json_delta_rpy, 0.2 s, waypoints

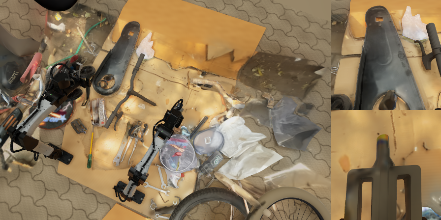R 577 -328 184, 61 -1 -80, -2 -100 -1, 61. L 556 258 267, 89 -3 -45, -3 -100 0, 81. Camera 374 -357 1244, 18 9 -98, 45 -90 0

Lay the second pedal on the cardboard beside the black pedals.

{"right": {"position": {"x": -9.7, "y": 87.8, "z": 1.3}, "rotation": {"roll": 0.0, "pitch": -1.0, "yaw": 7.4}, "grip": 0.22}, "left": {"position": {"x": -0.1, "y": 0.0, "z": 0.2}, "grip": 0.87}}
